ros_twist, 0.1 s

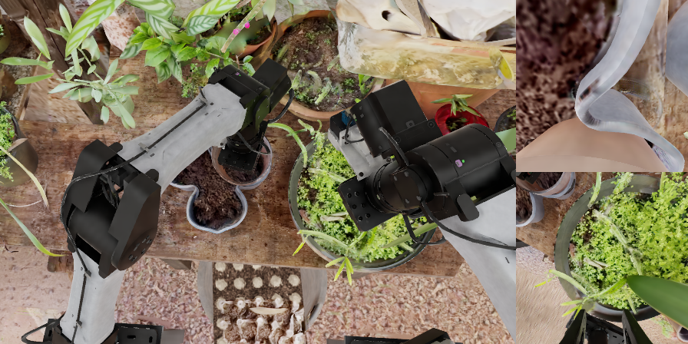R 232 -151 221, 17 9 -98, 50 -86 1, 35. L 356 36 43, -2 1 -100, 97 -25 -2, 0. Camera 51 -7 797, 35 2 -94, 5 -100 0

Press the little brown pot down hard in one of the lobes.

right_twist: {linear: {x: 0.000, y: 0.000, z: 0.000}, angular: {x: 0.00, y: 0.00, z: 0.00}}
right_gripper: {position: 0.036}
left_twist: {linear: {x: -0.016, y: 0.008, z: 0.216}, angular: {x: -0.01, y: -0.02, z: 0.00}}
left_gripper: {position: 0.000}
